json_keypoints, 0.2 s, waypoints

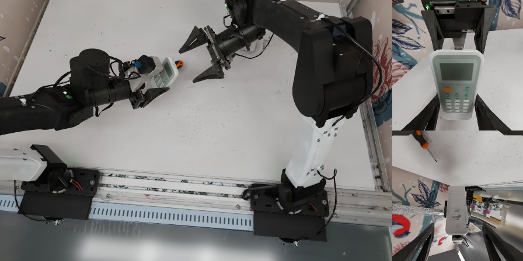R 289 -20 173, -34 83 -45, -85 -47 -24, 81. L 259 55 141, 54 -75 -38, -84 -48 -26, 55. Camera -112 -70 700, 39 3 -92, 8 -100 0
{"right": {"points": [329.4, -119.1, 226.3, 331.9, 4.3, 184.8, 245.9, -43.6, 160.7]}, "left": {"points": [194.3, 145.1, 186.8, 227.7, 37.5, 130.9, 290.9, 73.4, 150.3]}}

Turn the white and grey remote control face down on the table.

{"right": {"points": [321.7, -100.7, 228.7, 323.6, 22.2, 186.2, 238.9, -25.6, 162.3]}, "left": {"points": [194.4, 145.7, 185.2, 233.4, 41.9, 130.5, 283.8, 70.1, 145.6]}}
